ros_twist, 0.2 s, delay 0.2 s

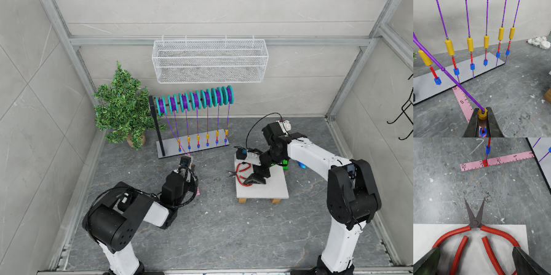R 356 -84 104, 1 62 -78, 100 -2 0, 84. L 378 120 104, 91 -34 -26, -35 -94 0, 11. Camera -120 71 895, 64 -1 -77, -1 -100 0

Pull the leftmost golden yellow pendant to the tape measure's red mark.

right_twist: {linear: {x: 0.000, y: 0.000, z: 0.000}, angular: {x: 0.00, y: 0.00, z: 0.00}}
right_gripper: {position: 0.084}
left_twist: {linear: {x: -0.016, y: -0.050, z: 0.067}, angular: {x: 0.01, y: 0.01, z: 0.00}}
left_gripper: {position: 0.007}
